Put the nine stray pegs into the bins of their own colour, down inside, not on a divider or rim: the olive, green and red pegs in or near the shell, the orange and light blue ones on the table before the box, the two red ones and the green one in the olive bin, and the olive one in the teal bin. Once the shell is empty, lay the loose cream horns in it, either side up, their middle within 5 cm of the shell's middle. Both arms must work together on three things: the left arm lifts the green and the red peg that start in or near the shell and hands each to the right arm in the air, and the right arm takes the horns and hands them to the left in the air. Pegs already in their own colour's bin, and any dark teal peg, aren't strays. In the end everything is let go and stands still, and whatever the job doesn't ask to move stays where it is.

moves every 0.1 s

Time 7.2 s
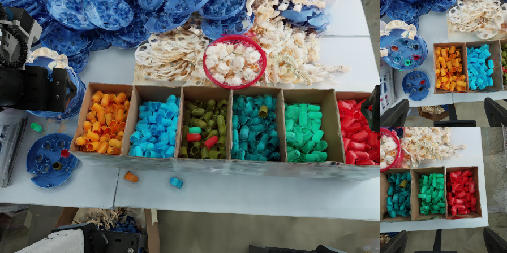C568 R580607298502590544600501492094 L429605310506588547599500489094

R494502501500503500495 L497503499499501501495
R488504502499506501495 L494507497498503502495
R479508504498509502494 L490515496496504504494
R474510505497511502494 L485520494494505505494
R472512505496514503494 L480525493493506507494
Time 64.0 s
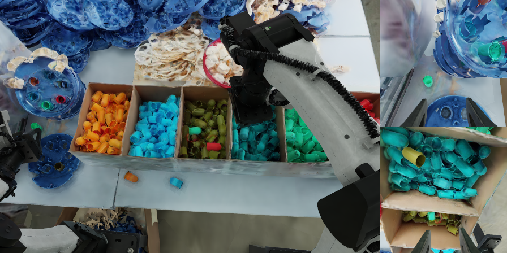C568 R520644310494600496515497401036 L380668312492555583599492514048

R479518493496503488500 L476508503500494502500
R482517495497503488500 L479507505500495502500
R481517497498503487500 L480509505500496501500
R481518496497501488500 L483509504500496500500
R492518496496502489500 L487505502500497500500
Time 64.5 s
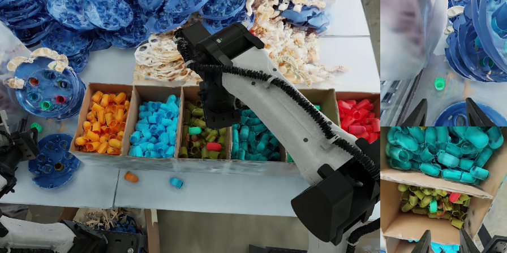C568 R508646310499600500516500401036 L374672315489555583598494517048

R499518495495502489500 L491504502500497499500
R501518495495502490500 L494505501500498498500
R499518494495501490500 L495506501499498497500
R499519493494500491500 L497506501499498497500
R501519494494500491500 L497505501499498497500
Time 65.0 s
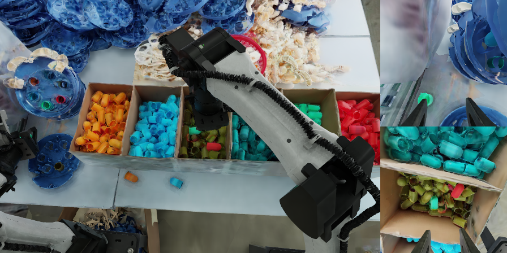C568 R503647310501600502517502401036 L372675316488555582598494519048

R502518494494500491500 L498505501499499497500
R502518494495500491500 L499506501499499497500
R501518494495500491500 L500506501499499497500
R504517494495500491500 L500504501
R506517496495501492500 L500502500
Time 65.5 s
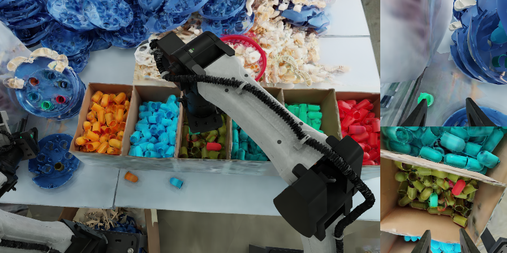C568 R501648309502600502518502402036 L371677316488556582598493519048

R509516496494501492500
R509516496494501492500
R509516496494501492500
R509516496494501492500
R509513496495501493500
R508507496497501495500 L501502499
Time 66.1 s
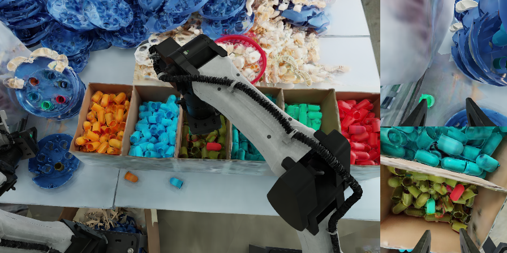C568 R501652309507600499518498402036 L371676316487556582598493520048

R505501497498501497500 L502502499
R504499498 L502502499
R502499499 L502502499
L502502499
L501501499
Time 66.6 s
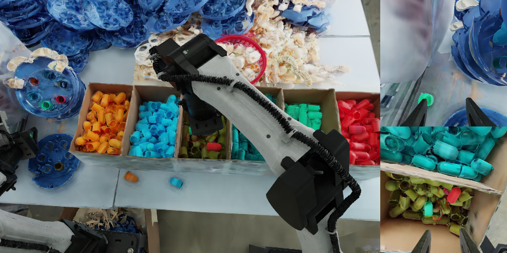C568 R503652308510599497517495402036 L371677316488556582598491520048

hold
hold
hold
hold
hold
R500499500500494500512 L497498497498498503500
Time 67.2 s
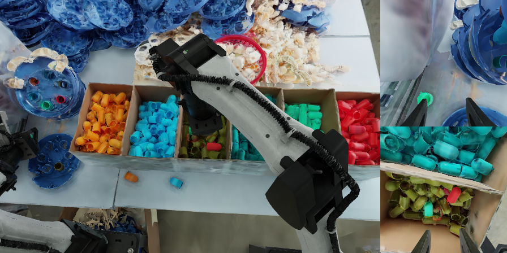C568 R503652308510599497517495402039 L371677316488557581597491521048

R500497499500488500512 L495496493496495506500
R500494499499481500507 L492491491496489509500
R499492498499476499500 L491484491497485511500
R498492496499473499500 L493483490500482510500
R498494492499470498500 L492484490502479510500
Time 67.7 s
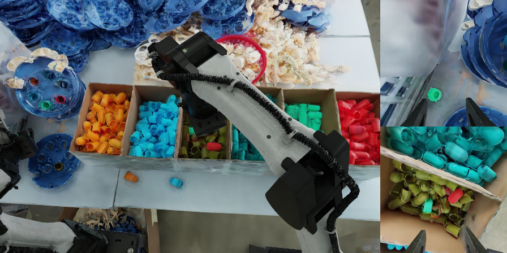C568 R502651309510599499536495407048 L369675314473559576594500533048

R498497489498469498500 L491486490503477509500
R499499489498469498500 L491485491505477509500
R501501489498469498500 L491482492507477509500
R502501491498469498500 L492481492508477509500
R500499493499469499500 L494482493509477508500
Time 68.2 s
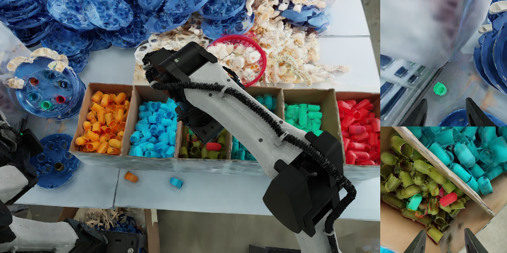C568 R503654305516599495564486425048 L370674312453557568584506553048

R499497495500469501500 L495482494510478508500
R499498496500469500500 L495484495511478507500
R498498498501469501500 L494486495511477507500
R497497500502469501500 L493491494511477506500
R497498500501469501500 L493498492511476505500
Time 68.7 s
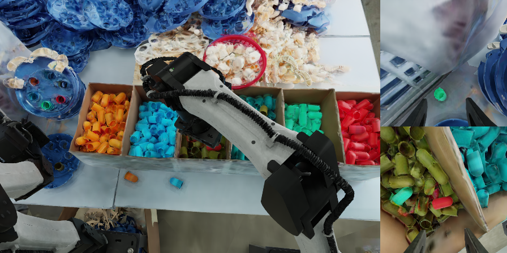C568 R504657302522597493583478448048 L370671314438549562572505569048

R497498502502471501500 L493503489509478503500
R497498503502474501500 L494502489508480503500
R497498503503478501500 L493498489508483503500
R497498502503483502500 L495498492507486503500
R497499501503486502500 L497500494505490503500
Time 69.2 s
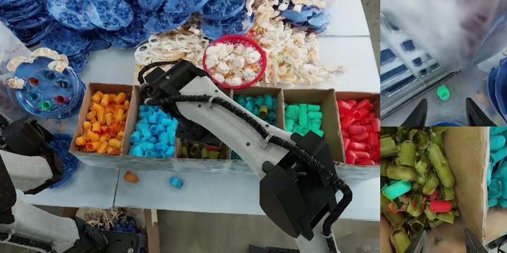C568 R505660302527596495593473474048 L370674313427546551558502582048

R497499501503489502500 L499500497504492502500
R495496502504492503500 L498498497504494503500
R495494503505494504500 L497495497504495503500
R495494503505495504500 L496494497504496503500
R495494502505496504500 L497494498504497503500
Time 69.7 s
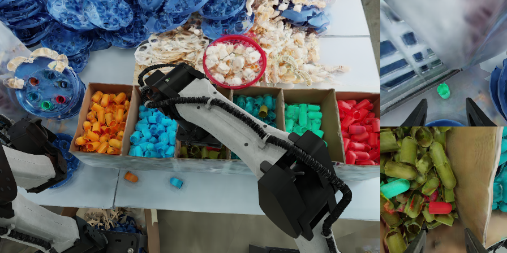C568 R505662301528596495594472479048 L370675313425545548555501584048

R495493502505496504500 L497494498503497503500
R495493502505496504500 L497495498503497502500
R495492502504497504500 L498496497502497502500
R496492503504498503500 L499498498
R498495502502499502500 L500500498
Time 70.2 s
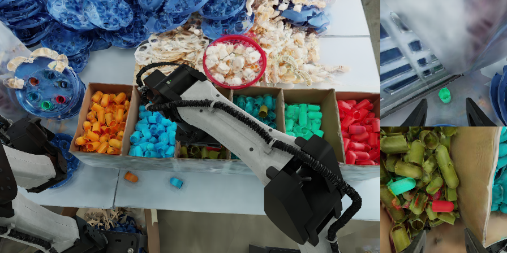C568 R504660302525597500595475481048 L369673313423542548552500585048

L501502498
L502502498
L502502498
L502503498
L501502498
L501502498
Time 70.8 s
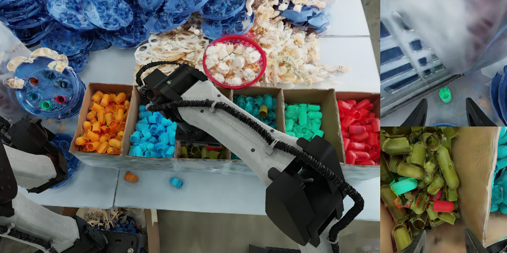C568 R504659302524597500595476481048 L369673312422542547552500585048

hold
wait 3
R499505501500500500500 L498502503501501500500
R499510503501500501500 L495503505502501501500
R500517504 L492510507
R501522505 L489513510503502501500
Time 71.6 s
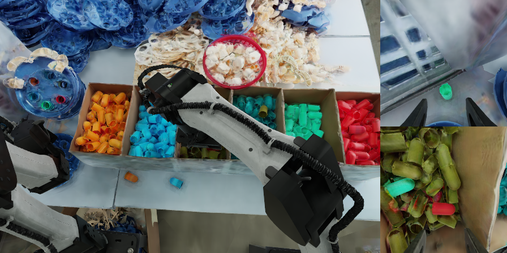C568 R504663301525597499595475482048 L369678312423544546552501585048

R499515506502500502500 L489506511504502502500
R500513507502500502500 L486501514505502502500
R501511507502501502500 L486497517505502503500
R502510505 L487498516504502503500
R502509505 L489501513503502502500
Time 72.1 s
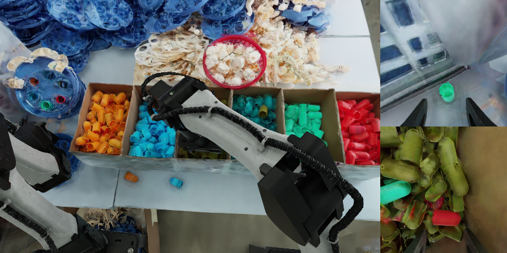C568 R505669301525597499595475482048 L367683313423544546551501586048

R502507505 L489501511503502502500
R502506505 L490499511503502502500
R503505505 L490499511503502502500
R503505506 L490499511503503502500
R503505506 L490500511502503502500
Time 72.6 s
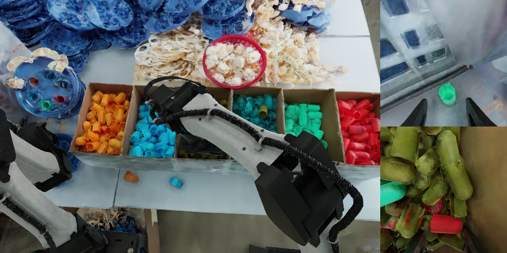C568 R506672300526597499595474483048 L366685313422544545551501586048

R502504507502501501500 L490500511502503501500
R501502508 L492498511502503501500
R501501507 L492497510502502502500
R501501507 L493498509502502502500
R501501507 L494498508502502501500
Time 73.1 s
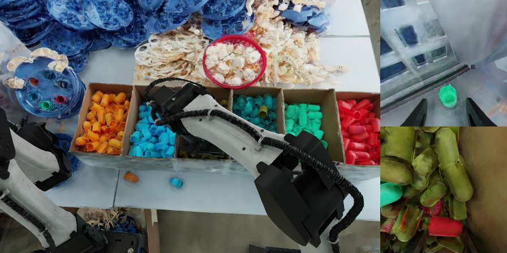C568 R506672300526596499595474483048 L365687314422544545551501586048

R501501507 L494496509502503501500
R501501507 L494495509502503501500
R501501507 L494495509502503501500
R501501506 L495496507
R501501505 L497498504
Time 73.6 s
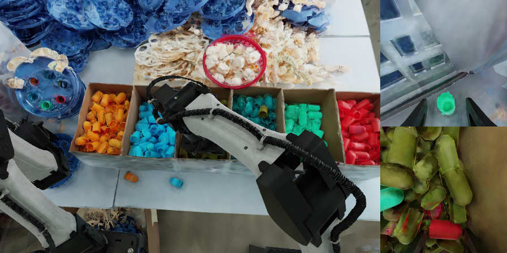C568 R506672301525597500595475482048 L364686315423543547552500586048

R500501503 L499499502
hold
R501500498
R502500496
R502500496
R501500496
R501500496
R501500497
R502500497
R502500497
R503502495
R505504494
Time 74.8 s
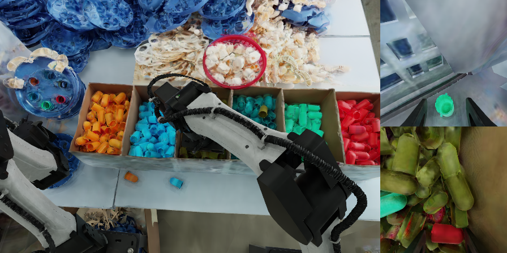C568 R506673303524597502595477481048 L363685316423542548553500585048

R505504495
R505503495
R505503494497500499495 L500500500500499500495
R504503494497500499495 L500501500500499500495
R504503494497500499494 L500501500500500500494
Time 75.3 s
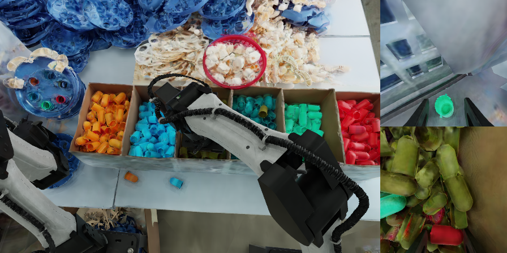C568 R507673303524597503595477481044 L363685316423542548553500585043

R503503493497500499494 L501501499500500500494
R503503493497500499494 L501500500500500500494
R502504493497500500494 L501499500500500500494
R500503495497500501494 L501500499500500500494
R500502495497500501494 L501500499500500500494
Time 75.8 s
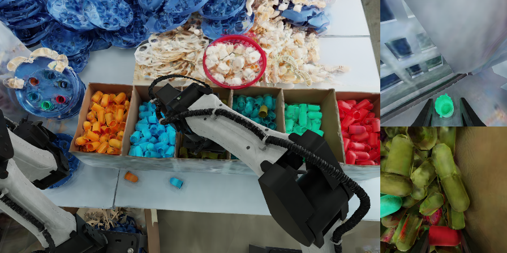C568 R507673303525597503595476481037 L363686316423542548553500585032

R500502495497500500494 L501500500500500500494
R500502495498500500495 L501500499500500500494
R500502496498500500495 L500500499500500500494
R501502496498500500507 L501500499500500500494
R501502496 L501500499500500500494
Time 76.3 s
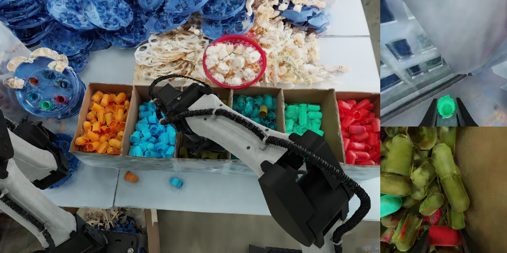C568 R507673303525597503595476481036 L363685316423542548553500585021

R501502496 L501501499500500500494
R500502496 L501501499499500500494
R500502496 L501501499499500500494
R501502496 L501502499499500500495
R501502496 L501501499499500500507
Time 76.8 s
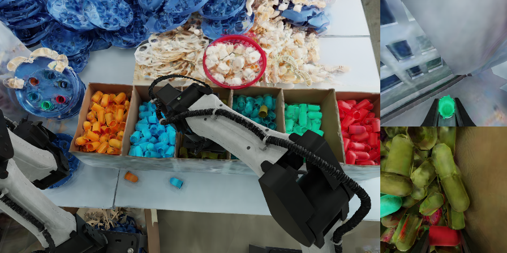C568 R507673303525597503595476481036 L363685316423542548553500585019

R501502496 L501501499
R501502496 L500501498
R501502496 L500501498
R501502496 L500501498
R501502496
R501502496
R501502496
R501502496
R500502496
R500502496
R501502496
R501502497
R501502497
R501499495 L502499498
R501497494497500499500 L504497496499499499500
R501491492496501499500 L508491493
R501485490496501498500 L511485491498499498500
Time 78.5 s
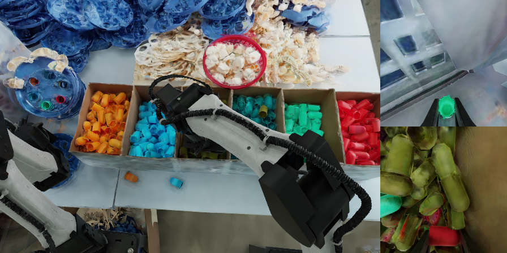C568 R507673303525597503595476481036 L365685314423543547553501585019

R499476488495501498500 L515479493501502495500
R498466485494500497500 L516475498505504493500
R496454486494500500500 L518476498508506491500
R494447489495500502500 L521479498508507489500
R495454495498500503500 L518487499506506490500
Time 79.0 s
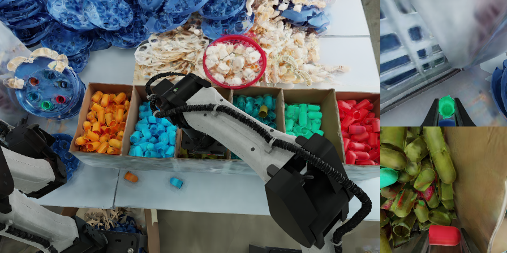C568 R507664297525596491595474483036 L370675311427544552556495583019

R503455512503499506500 L517488501506506490500
R512457523506498509500 L517489501506506490500
R517454532508497512500 L518488499506506489500
R526453537511498514500 L517485500508506490500
R534456535513498513500 L517486500507506489500
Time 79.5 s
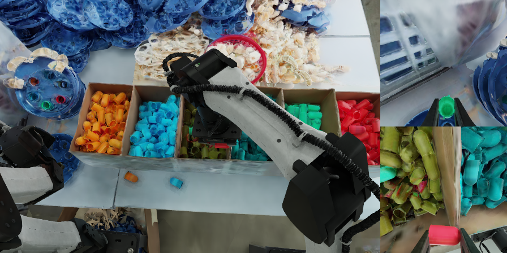C568 R513655300516598485597482483036 L375670310433546559560485579019

R539462531512498511500 L518488499507506489500
R525472524511497508500 L514492499505504491500
R524479521511497508500 L515492499505504490500
R529483518511497508500 L517492499505504489500
R536481519512497510500 L519488499506505489500
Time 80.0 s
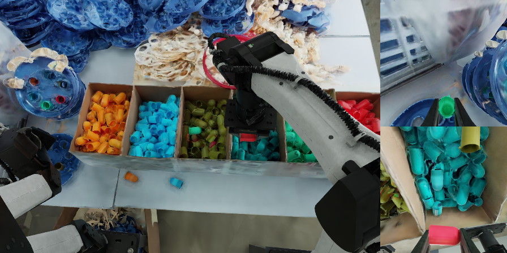C568 R528650301507598481598490483036 L379665310439547564561476575019

R526479527515498509500 L515490500505504491500
R525480529517498510500 L518493500505505489500
R526484526517497510500 L522493500505506488500
R532485524517497510500 L524489500506507488500
R539483526518498510500 L527486501507507487500
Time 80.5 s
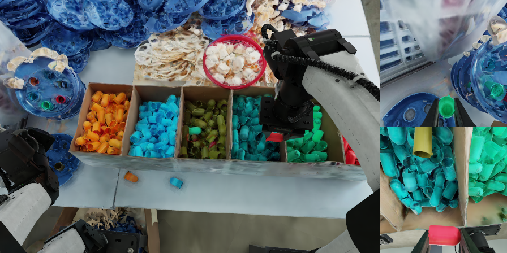C568 R542649300495598480598501480036 L384660309445547569562467571019

R539483527519497510500 L529488500506508485500
R535485525519497508500 L529490501505508485500
R536486524519497508500 L534489503506509483500
R539486523520496507500 L537486505506509482500
R536486524520497506500 L535484505507509483500
